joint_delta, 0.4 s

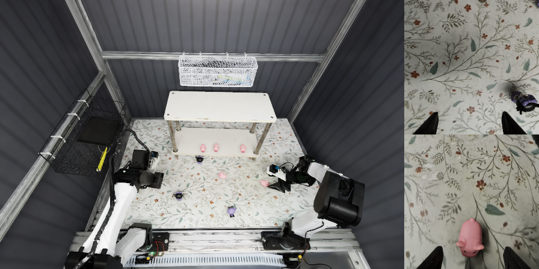R joints -24 92 47 -50 -41 -98, 258 -295 52, 22 63 -74, 95 -31 3, 64. L joints -5 58 50 -57 3 7, 231 278 142, 41 -9 -91, -20 -98 0, 66. Camera -118 70 885, 64 -1 -77, -1 -100 1

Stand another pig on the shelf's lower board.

R497505500488477493499 L500500500500500500499
